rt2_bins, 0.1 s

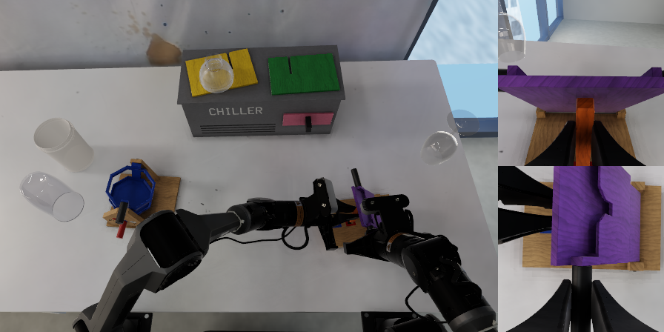R 191 -252 129, 39 5 -92, 12 -99 -1, 14. L 258 -224 87, 10 -95 -30, -99 -10 0, 11. Camera 6 -18 852, 44 4 -90, 1 -100 -4

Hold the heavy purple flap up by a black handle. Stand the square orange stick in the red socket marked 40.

0 128 128 128 128 128 128 255 128 129 126 128 128 130 255
